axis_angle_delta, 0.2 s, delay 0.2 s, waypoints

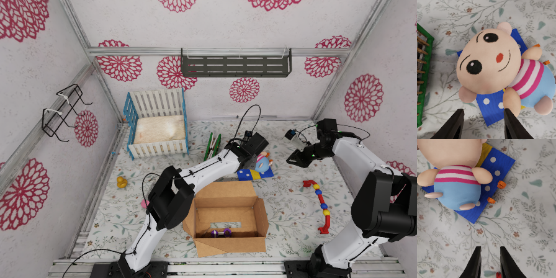R 390 -293 121, 32 39 -87, 69 -72 -7, 24. L 398 -91 114, 56 -16 -81, -27 -96 1, 46. Camera -57 52 803, 64 1 -77, -1 -100 -1

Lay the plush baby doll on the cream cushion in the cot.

right position: 1.1 -2.0 3.4; rotation: -0.03 -0.45 -0.89 16.3; gripper: 2.4
left position: -1.4 -1.6 -0.3; rotation: 0.27 -0.42 0.87 2.1; gripper: 4.6
